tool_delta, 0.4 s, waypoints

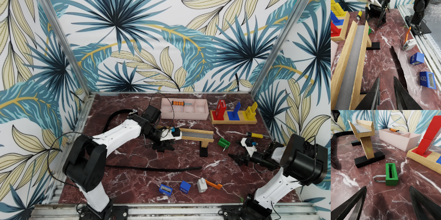R 373 826 411, -74 34 58, 62 -2 79, 86. L 41 728 377, 73 67 -13, -16 -1 -99, 29. Camera 865, 1 77 63, 100 -1 0

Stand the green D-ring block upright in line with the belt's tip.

R498496500501499503499 L500500500500500500501
